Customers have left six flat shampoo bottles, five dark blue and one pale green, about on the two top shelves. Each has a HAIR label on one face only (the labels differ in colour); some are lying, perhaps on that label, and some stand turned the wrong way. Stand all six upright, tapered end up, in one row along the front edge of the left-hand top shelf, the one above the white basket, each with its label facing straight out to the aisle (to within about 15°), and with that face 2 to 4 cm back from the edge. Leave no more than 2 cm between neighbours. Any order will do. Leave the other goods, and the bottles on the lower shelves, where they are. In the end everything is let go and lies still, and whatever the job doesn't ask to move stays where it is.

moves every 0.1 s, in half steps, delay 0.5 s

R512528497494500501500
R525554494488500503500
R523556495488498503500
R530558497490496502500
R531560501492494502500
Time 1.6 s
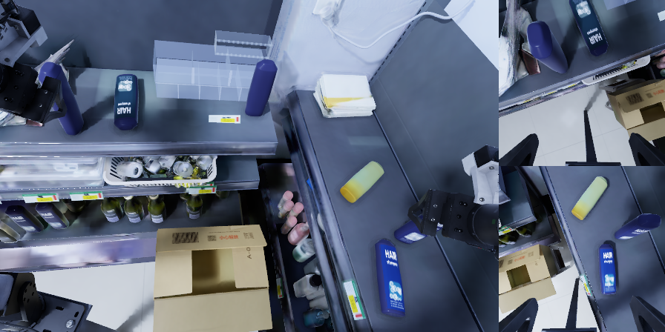C555 R605596301512587548598498480092 L431599338509589545598499481092

R535570500492494502500
R535574500490492502500
R535574502493490504500
R535574502493490504500
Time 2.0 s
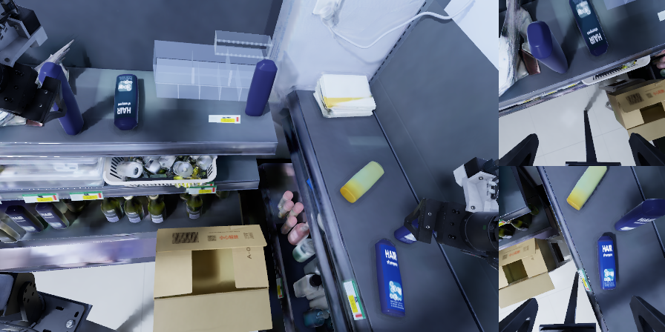C555 R608604300511591541598498478092 L431599338509589545598499481092

R537576502493492504500
R535578500493492504500
R535576500493492504500
R534578498493492504500
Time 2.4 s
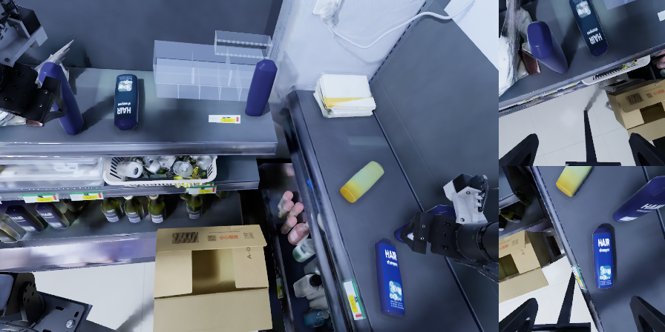C555 R614616297509594534598498478092 L431599338509589545598499481092

R536578498493492504500
R534574496492492502500
R524552499494492501500
R520544497496492501500
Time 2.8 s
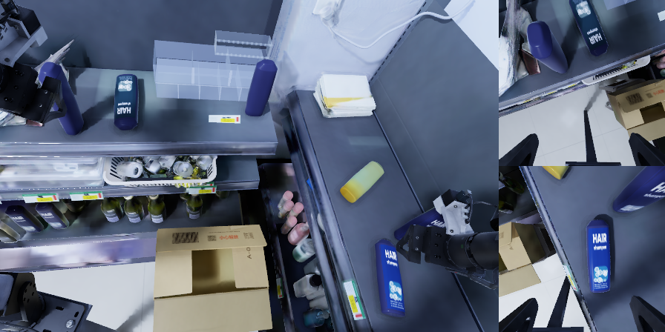C555 R619629296507596527598499479092 L431599338509589545598499481092

R519538496496494501500
R517542492494496501500
R512540491495496503500
R510534491494496501500
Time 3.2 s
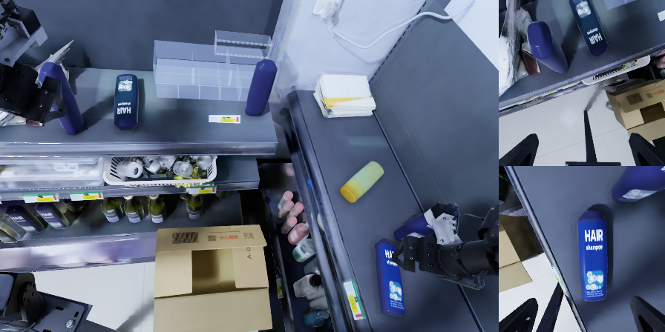C555 R624641295504598522598500481092 L431599338509589545598499481092

R510528490494496501500
R508526490494496501500
R508528488494496501500
R508528488493498504500
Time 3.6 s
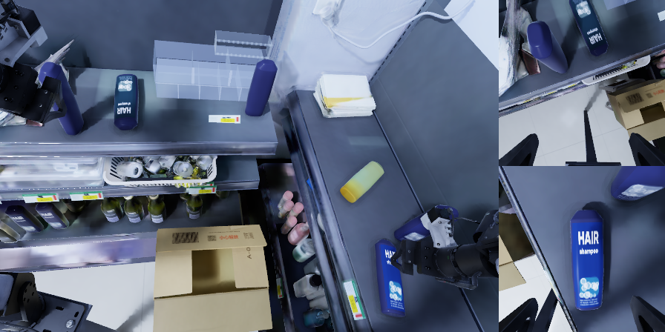C555 R627645295504598521598500482092 L431599338509589545598499481092

R508526488493498504500
R504520489494498501500
R502514489
R499510488
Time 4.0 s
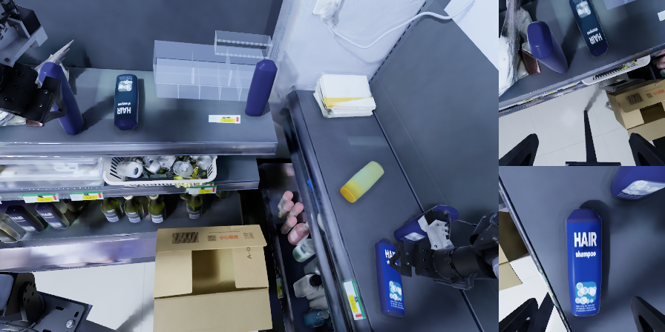C555 R628648295504598520599500483092 L431599338509589545598499481092

R499508488
R499508488
R499508488
R498506490
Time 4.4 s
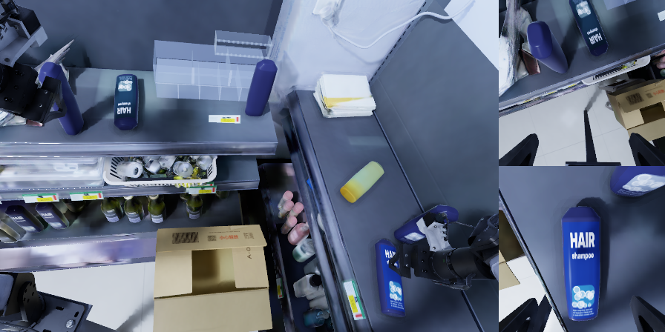C555 R629650295503598519599500483092 L431599338509589545598499481092

R498504492
R499504494
R497502497
R497502497
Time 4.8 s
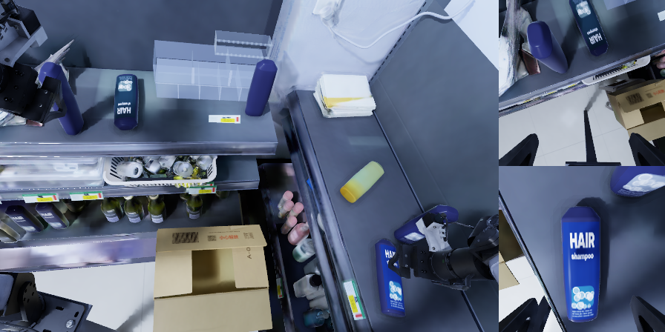C555 R629651294503598519599500484092 L431599338509589545598499481092

hold
hold
R496526501498500502494
R495550503501502504494
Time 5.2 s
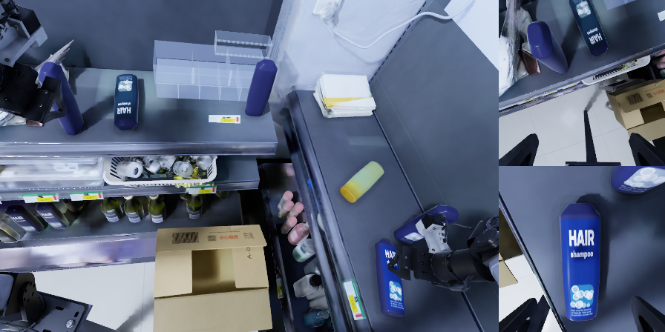C555 R629651294503598518599500484092 L431599338509589545598499481092

R495566507
R502562516
R509546522507502496500
R512526524507502496500
R512520524507502496500
R509518522507502496500
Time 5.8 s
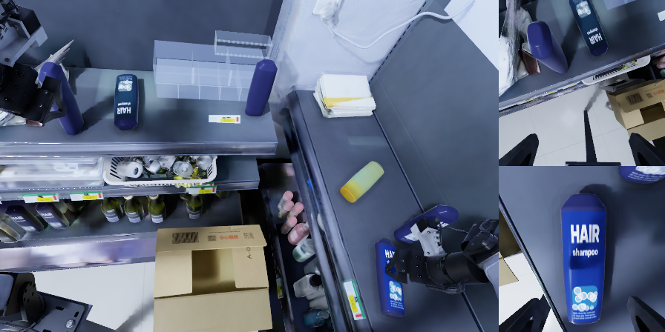C555 R627658291499599515599503484087 L431599338509589545598499481092

R504520519506502499500
R502522516
R504520516
R502518516
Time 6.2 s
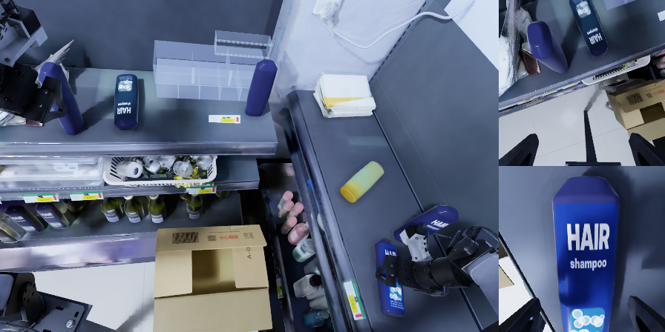C555 R628664292500599515599503484087 L431599338509589545598499481092

R502518516
R502514516
R499510515
R499504515
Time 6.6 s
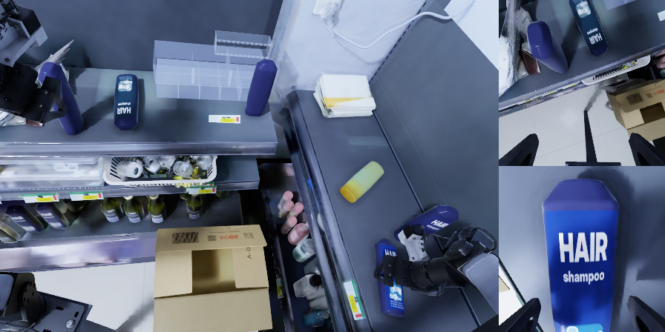C555 R629668293500599516599502484087 L431599338509589545598499481092

R499502513
R497500513
R496502511
R496502511
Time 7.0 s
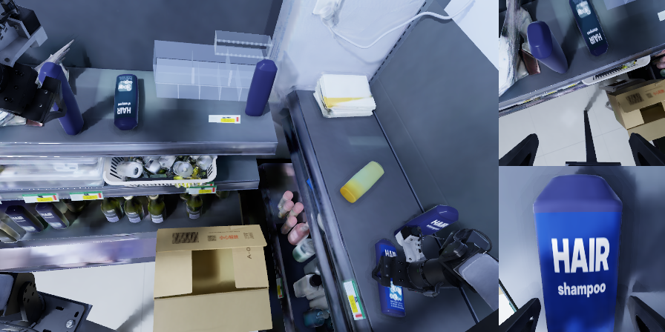C555 R629670293500599516599502484087 L431599338509589545598499481092

R496500509
R497500505
R497498503
hold
